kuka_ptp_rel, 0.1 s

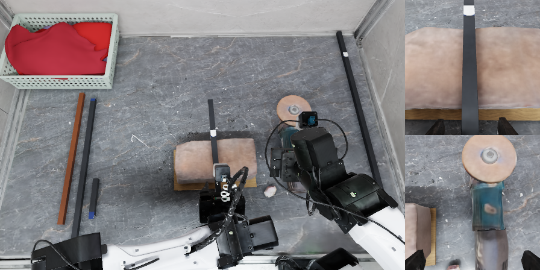R joints 24 61 45 -41 17 19, 271 -241 148, 59 -7 -80, -3 -100 6, 93. L joints -78 115 77 -44 -51 -76, 209 -56 90, 78 5 -62, 5 -100 -2, 51. Camera 71 -14 781, 37 -1 -93, -2 -100 0

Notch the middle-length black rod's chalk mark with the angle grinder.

R: PTP_REL {A1 -1.66, A2 -1.09, A3 -2.77, A4 2.05, A5 -0.87, A6 -1.27}
R: GRIP(94.0)
L: PTP_REL {A1 -0.01, A2 0.06, A3 0.00, A4 0.03, A5 -0.01, A6 -0.03}
L: GRIP(49.8)
